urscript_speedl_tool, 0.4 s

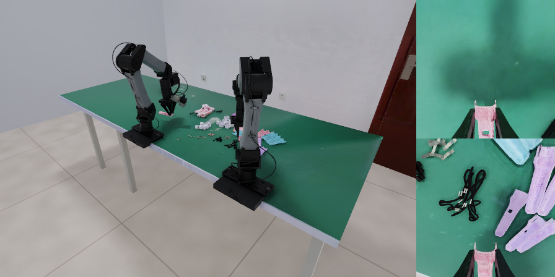R 145 543 958, 0 100 1, 100 0 0, 24. L -222 561 1266, 10 99 -9, -36 -5 -93, 24. Camera 618, -1 50 86, 100 1 0

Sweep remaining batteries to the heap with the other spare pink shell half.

speedl(in_tool([0.050, -0.137, 0.003, 0.00, -0.01, 0.07]), a=5) # right
rq_move(220) # right
speedl(in_tool([-0.057, -0.011, 0.058, -0.04, 0.01, -0.11]), a=5) # left
rq_move(218) # left
